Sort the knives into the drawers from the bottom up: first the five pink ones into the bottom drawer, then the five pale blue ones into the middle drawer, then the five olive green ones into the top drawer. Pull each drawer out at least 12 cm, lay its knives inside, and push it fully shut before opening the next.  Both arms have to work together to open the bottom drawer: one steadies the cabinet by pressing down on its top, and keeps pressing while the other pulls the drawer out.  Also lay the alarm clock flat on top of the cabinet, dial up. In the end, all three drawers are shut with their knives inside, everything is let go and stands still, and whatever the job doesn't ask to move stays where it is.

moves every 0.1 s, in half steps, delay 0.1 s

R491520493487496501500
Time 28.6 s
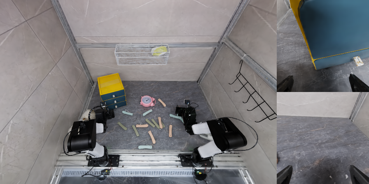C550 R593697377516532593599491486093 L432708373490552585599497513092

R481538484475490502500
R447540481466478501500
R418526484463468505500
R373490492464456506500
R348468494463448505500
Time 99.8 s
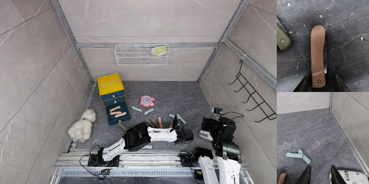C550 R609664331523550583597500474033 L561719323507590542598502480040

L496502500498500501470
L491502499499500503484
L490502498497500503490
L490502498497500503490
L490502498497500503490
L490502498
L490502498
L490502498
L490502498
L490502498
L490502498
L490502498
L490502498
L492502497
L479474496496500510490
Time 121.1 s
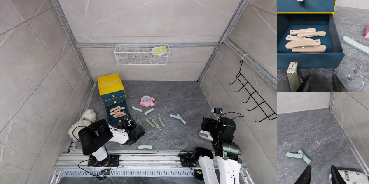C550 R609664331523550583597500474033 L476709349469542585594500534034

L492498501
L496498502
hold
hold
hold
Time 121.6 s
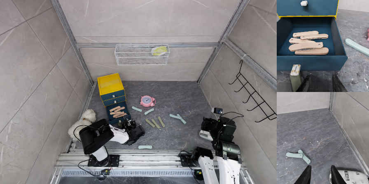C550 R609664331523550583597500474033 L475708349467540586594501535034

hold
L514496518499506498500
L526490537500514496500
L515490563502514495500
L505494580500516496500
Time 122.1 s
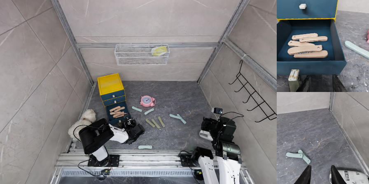C550 R609664331523550583597500474033 L474707354468539586594501534034

L491500594498514496500
L486502603497514497500
L486502608498512496500
L490496612500512496500
L500488610505512491500
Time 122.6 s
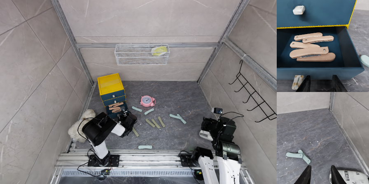C550 R609664331523550583597500474033 L465711369464542583593506537034

L500484604507510491500
L503484585507510491500
L505484574507508491500
L510484556508508492500
L515484546508508492500
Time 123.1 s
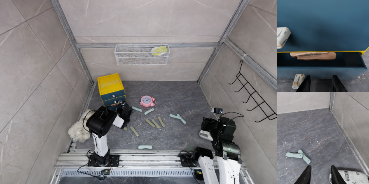C550 R609664331523550583597500474033 L459711384464543583592506538034

L518486534508508492500
L521486526507508491500
L523486523507508491500
L523486523507506491500
L522484521507506491500
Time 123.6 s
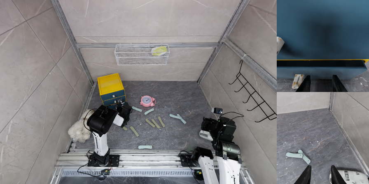C550 R609664331523550583597500474033 L458711386464543583592506538034

L522486521507506491500
L518488518506506493500
L514492512504504494500
L507496506503502497500
L503496503
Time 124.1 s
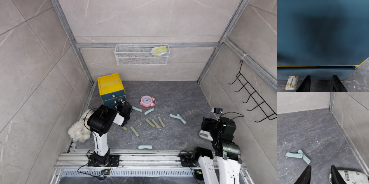C550 R609664331523550583597500474033 L461710388467542585594502535034

hold
hold
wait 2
L499500503
L498500505
L497500508
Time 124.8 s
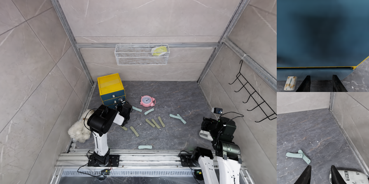C550 R609664331523550583597500474033 L461709389468542585594502535034

L495500509
L494500507
L495500504
L496500502
L494500502
L494500502
L496500502
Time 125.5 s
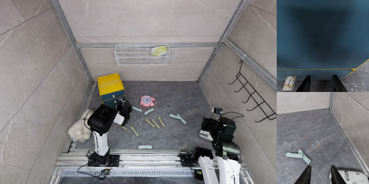C550 R609664331523550583597500474033 L461709389468542585594501535034

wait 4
L488500486498494501500
L477500471496488502500
L489486442487494505500
L501468413478502509500
L495436405483506507500
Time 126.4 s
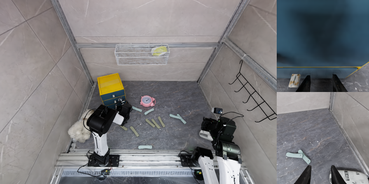C550 R609664331523550583597500474033 L459707386465544583593504537034

L484420409486506504500
L465430421492502501506
L462444434494500500506
L470474448494500500506
L481494460494500500500
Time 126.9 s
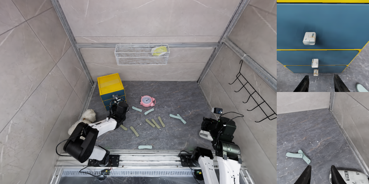C550 R609664331523550583597500474033 L455684376468539586593498536041

L493516468490502502500
L497524473490504502500
L499522477490504502500
L500520478492504501500
L502516480494504502500
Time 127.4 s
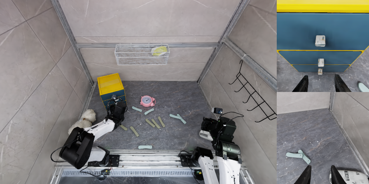C550 R609664331523550583597500474033 L454685375467541585593500536042

L502514480494504502500
L502512484
L504508490
L504506494
L503504497
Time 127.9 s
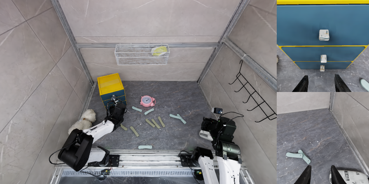C550 R609664331523550583597500474033 L453686373467542584593501536042

hold
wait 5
L508494518506502498500
L512492534510506494500
L503508555509504496500
L492524568506502498500
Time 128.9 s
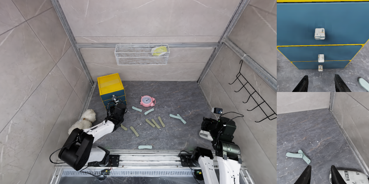C550 R609664331523550583597500474033 L455687374470542586594500533042

L478528567502498499500
L477514566504496498500
L486494556509498496500
L490490545509498496500
L496490532507498497500
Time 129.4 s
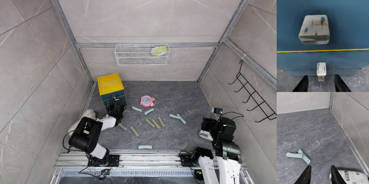C550 R609664331523550583597500474033 L451695382468545583594503534042

L497488525507498497500
L498486522507498497500
L498486520506498498500
L495488519506498498500
L495488519506498498500
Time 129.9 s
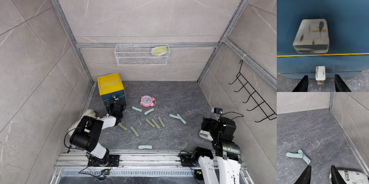C550 R609664331523550583597500474033 L451695383469544584594502534042

L495492515
L499496509
L500498504
hold
hold
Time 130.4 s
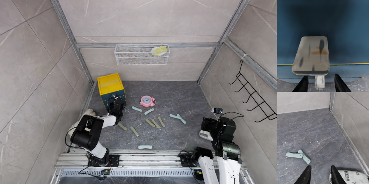C550 R609664331523550583597500474033 L451694386469543585594500535042

L500500500500498500465
L500502500500498500465
L500500500500498500483
L502500499500500500494
L500502489498498501494
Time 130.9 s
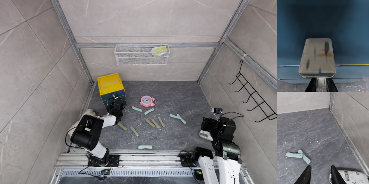C550 R609664331523550583597500474033 L450694386468543585594501535014

L500504478498494501494
L504506451496492502490
L504508427496488502490
L510510398494488502490
L509512386495488504490
L507512380495488504490
L502512380496486506490
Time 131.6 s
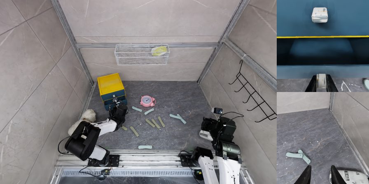C550 R609664331523550583597500474033 L456694371467543584593501536014

L503510386496488506490
L504508394498490505490
L506504411500494504490
L509500427502498504490
L505498450
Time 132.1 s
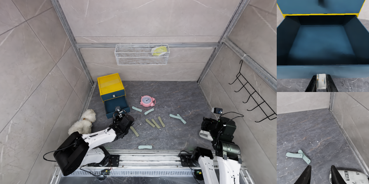C550 R609664331523550583597500474033 L462694354467543584593501536014

L504496464503500503490
L500496478
L498496486
L496496491
L496496491
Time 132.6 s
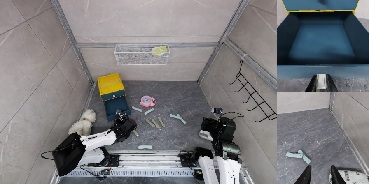C550 R609664331523550583597500474033 L464694350467543584593501536014

L496496491
L496496491
L495496493
L496496495
L495496498
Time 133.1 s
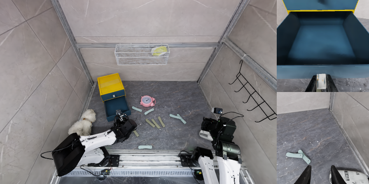C550 R609664331523550583597500474033 L464694350467543584593501536014

L495496498
L496496500
L496496500
L496496502
L496496502
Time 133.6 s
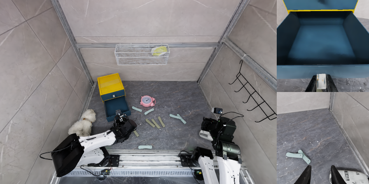C550 R609664331523550583597500474033 L464693349468543584593501535014

L496498502
L496496502
L496498502
L498496501
L498496501
L498496501
L498496501501500502535
L498496501501500502535
L500498500499500498525
L504508498496502495500
L487514484492494497500
L468514470490486502500
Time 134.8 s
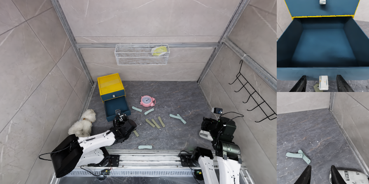C550 R609664331523550583597500474033 L462691349465539585593503537048

L489494463487494501500
L518472465488504498500
L575466473481536495500
L614474477472558496500
L652490474462588498500
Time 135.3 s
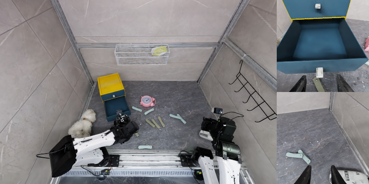C550 R609664331523550583597500474033 L468686345472543586595503530048

L681496473455608501500
L694498476455620501500
L700494480456626503500
L693510491459626506500
L680524501461622510500
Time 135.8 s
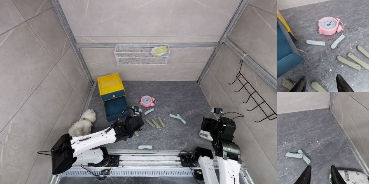C550 R609664331523550583597500474033 L502683344525565572593506463048

L667540511463620511500
L656546516467618509500
L649544521470618506500
L643544521472618505500
L644546514477618501500
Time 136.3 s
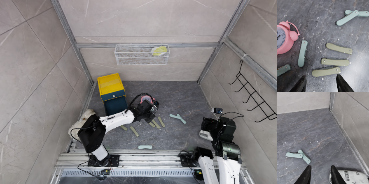C550 R609664331523550583597500474033 L527692354548579538558504418048

L641552507480618498500
L632560500482606494495
L621564500484592492495
L588552494485570489500
L567538490485552489500
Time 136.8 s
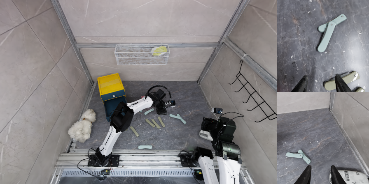C550 R609664331523550583597500474033 L558703366559581502497504400044

L544526482485536489500
L539518484485526489500
L521516478484518492500
L511518474481514495500
L503520471479510496500
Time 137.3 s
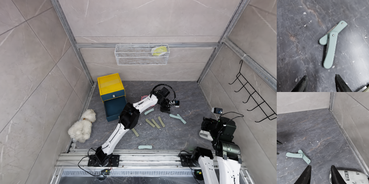C550 R609664331523550583597500474033 L565704369561579496484507402044

L504516472479508496500
L505516474479506496500
L503516475481506495500
L503516477482506494500
L502510480485504495500
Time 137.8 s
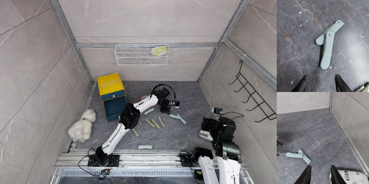C550 R609664331523550583597500474033 L565706367561579492482504402044

L502506484488504496500
L500506489493502499500
L500506494
hold
hold
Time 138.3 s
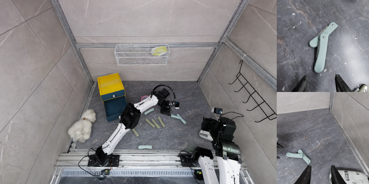C550 R609664331523550583597500474033 L565707364562577486479498402044

L499496503
L502494504
L502494504
L502492506
L502492504
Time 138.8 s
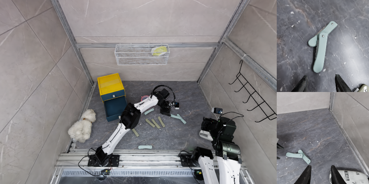C550 R609664331523550583597500474033 L565707364562577485479498402044

L502494504
L500494504
L524482505502496488500
L547470509501494476500
L555496501500496478500
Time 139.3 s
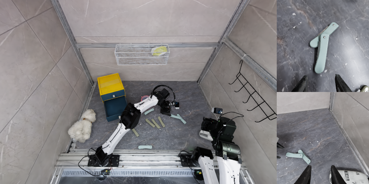C550 R609664331523550583597500474033 L567707365565575487481500402044

L553522493498498484500
L549546482496502491500
L542572476493504499500
L529576477493504503500
L517560484493502503500
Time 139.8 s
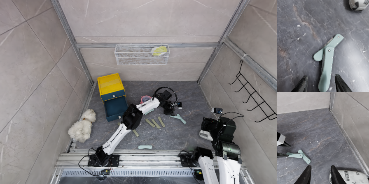C550 R609664331523550583597500474033 L574711364569571488482501402044

L513526495
L513504499
L511502500
L510504498
L509504496
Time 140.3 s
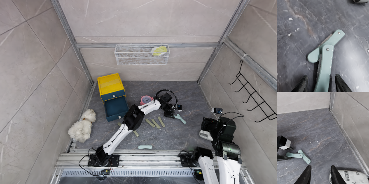C550 R609664331523550583597500474033 L575715363568572487482499402044

L509504496
L507504497
L507506497
L506504498
L504502498
hold
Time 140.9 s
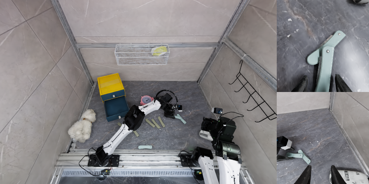C550 R609664331523550583597500474033 L576716363569571486481498402044

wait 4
L498506501
L497512499
L497516499
L497520499
L495522498499500503467
L494524496499500503467
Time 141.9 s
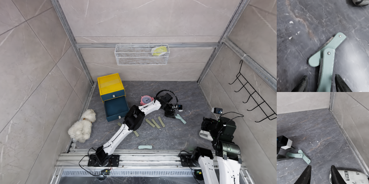C550 R609664331523550583597500474033 L577715363570570487481500402036

L494524496497500503483
L491526495498500505489
L491526495498500505489
L491526495498500505489
L491526495498500505490
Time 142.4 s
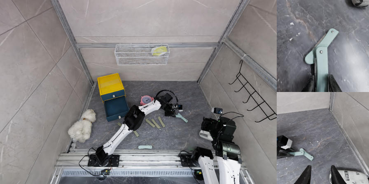C550 R609664331523550583597500474033 L577715363571569487481500402022

L490526496499498507490
L488524496497498508490
L488524496498498510490
L485522495498498510490
L485522495498498510490
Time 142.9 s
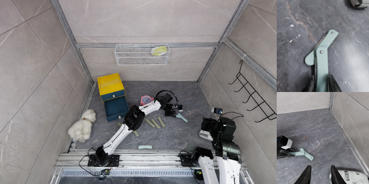C550 R609664331523550583597500474033 L578715363572568486480501402022

L485522495498498510490
L485522495496498510490
L485522495496498510490
L485520495496498510490
L488520496498498510490
L488518496497498508490
L488518496497498508490
L488518496497498508490
L488518496497498508490
L488518496497498508490
L488518496497498508490
L488518496497498508490
L488518496497498508490
L488518496497498508490
L479492487493498514490
L470464480487498521490
L474426485493500516490
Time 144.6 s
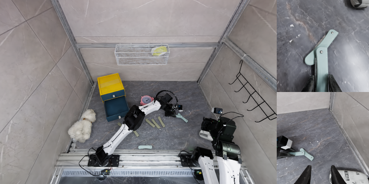C550 R609664331523550583597500474033 L576716362569570485481498402022

L490388498503502503490
L475364497510504494490
L456342492514506486490
L416332489514504488490
L400302500518502482490
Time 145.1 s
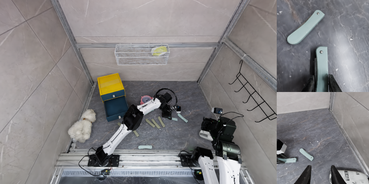C550 R609664331523550583597500474033 L564713355554581478483485403022

L394292520525498477490
L387306525525498477490
L384332518524498479490
L382352508521500483490
L379364505521500483490
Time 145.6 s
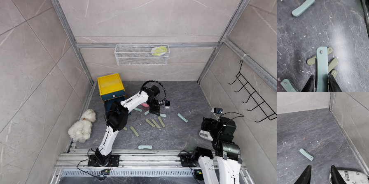C550 R609664331523550583597500474033 L534691353550585481488485402022

L378366507523500482490
L370370510527498482490
L367376514529496481490
L358388518530494483490
L351398523531492485490
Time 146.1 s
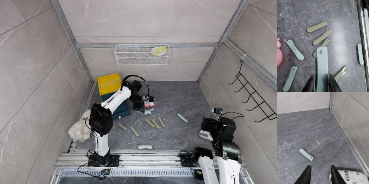C550 R609664331523550583597500474033 L503678354549586487496487401022

L344414532532488489490
L340424538536486494490
L356454551540482498490
L373478565545478503490
L418516564542484502490
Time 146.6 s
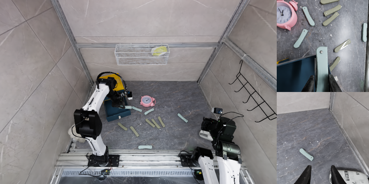C550 R609664331523550583597500474033 L471675359546589498512491401022

L454540571544490501490
L484544556540498497490
L498534548537500495490
L504506546536500492490
L506488545534500493490
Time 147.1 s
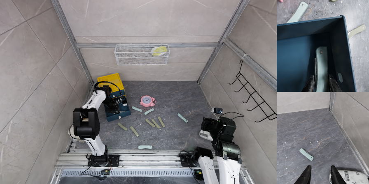C550 R609664331523550583597500474033 L462695357542591498518489402022

L505470550536500492490
L505468548532500493490
L505464548530500494490
L502464547531500496490
L504464546531500496490
